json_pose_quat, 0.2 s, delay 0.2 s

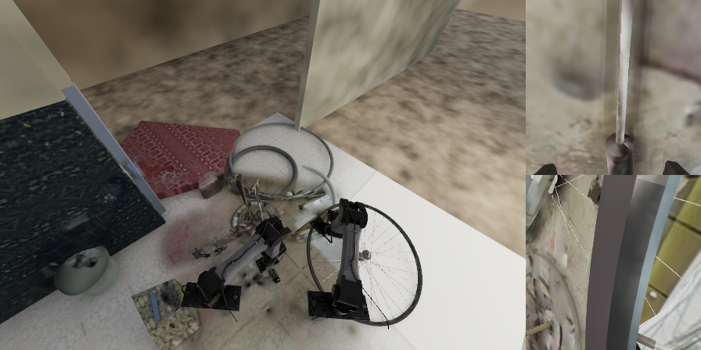R 453 -232 112, 54 42 -73, -35 -68 -64, 19. L 231 36 23, 12 6 -99, -54 84 -1, 68. Camera -120 32 1276, 62 4 -78, 6 -100 0
{"right": {"position": [0.453, -0.232, 0.112], "rotation": [0.298, -0.892, 0.265, -0.211], "gripper": 0.019}, "left": {"position": [0.231, 0.036, 0.023], "rotation": [0.066, -0.283, 0.957, 0.013], "gripper": 0.068}}

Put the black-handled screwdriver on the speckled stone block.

{"right": {"position": [0.454, -0.232, 0.114], "rotation": [0.298, -0.895, 0.254, -0.212], "gripper": 0.000}, "left": {"position": [0.226, 0.040, 0.010], "rotation": [0.058, -0.290, 0.955, 0.025]}}
